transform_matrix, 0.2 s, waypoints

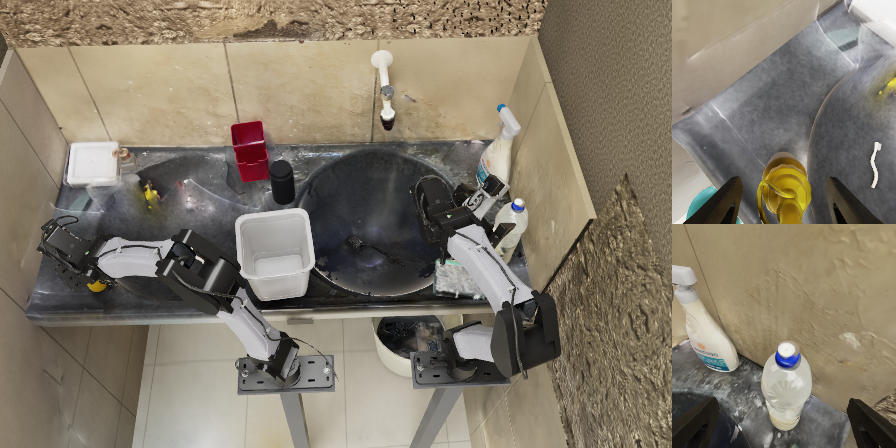R 255 -263 240, 47 -81 -34, -86 -51 3, 92. L 228 634 123, 47 45 -76, 73 -69 4, 62. Camera -437 95 1290, 54 -2 -84, -4 -100 0
right matrix: 0.198 -0.861 0.468 0.255 -0.281 -0.508 -0.814 -0.263 0.939 0.030 -0.343 0.240; gripper: 0.092
left matrix: 0.504 0.726 0.468 0.228 0.570 -0.686 0.452 0.634 0.650 0.039 -0.759 0.123; gripper: 0.062

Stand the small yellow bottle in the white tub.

right matrix: 0.197 -0.861 0.468 0.255 -0.281 -0.507 -0.815 -0.263 0.939 0.029 -0.342 0.240
left gripper: 0.055
